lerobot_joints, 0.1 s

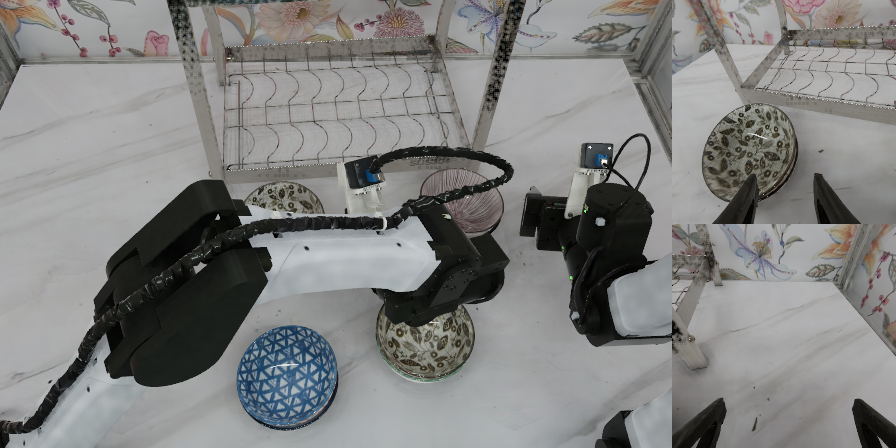R joints 2 91 15 55 11 0, 367 -326 80, 92 -17 -35, -15 -99 8, 93. L joints -66 133 103 -74 -66 -95, 306 -7 113, 80 46 -38, 43 -89 -16, 41. Camera -123 -3 708, 58 -1 -81, -1 -100 0
{"right_j1.pos": 1.9, "right_j2.pos": 91.4, "right_j3.pos": 15.4, "right_j4.pos": 54.7, "right_j5.pos": 11.3, "right_j6.pos": -0.4, "right_grip.pos": 100, "left_j1.pos": -65.9, "left_j2.pos": 132.6, "left_j3.pos": 103.0, "left_j4.pos": -73.9, "left_j5.pos": -66.5, "left_j6.pos": -94.9, "left_grip.pos": 45}

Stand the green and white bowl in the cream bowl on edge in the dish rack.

{"right_j1.pos": 1.9, "right_j2.pos": 91.4, "right_j3.pos": 15.4, "right_j4.pos": 54.7, "right_j5.pos": 11.3, "right_j6.pos": -0.4, "right_grip.pos": 100, "left_j1.pos": -65.4, "left_j2.pos": 132.4, "left_j3.pos": 102.5, "left_j4.pos": -72.5, "left_j5.pos": -66.2, "left_j6.pos": -93.3, "left_grip.pos": 44}
